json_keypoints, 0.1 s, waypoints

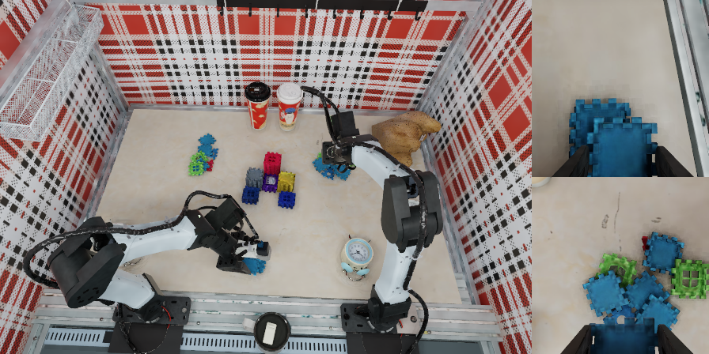R 475 -202 95, 54 3 -84, 5 -100 0, 49. L 125 51 45, -14 -54 -83, -99 15 8, 49. Camera -169 -8 942, 54 2 -84, 4 -100 0
{"right": {"points": [410.7, -205.9, 196.4, 473.4, -167.9, 95.3, 477.1, -236.7, 95.2]}, "left": {"points": [141.7, 115.3, 144.1, 90.8, 55.5, 47.1, 158.4, 45.6, 41.9]}}

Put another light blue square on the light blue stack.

{"right": {"points": [411.0, -206.5, 196.5, 473.5, -173.8, 95.4, 476.9, -230.6, 95.1]}, "left": {"points": [151.9, 100.6, 129.5, 115.2, 35.8, 31.2, 171.3, 30.7, 29.8]}}
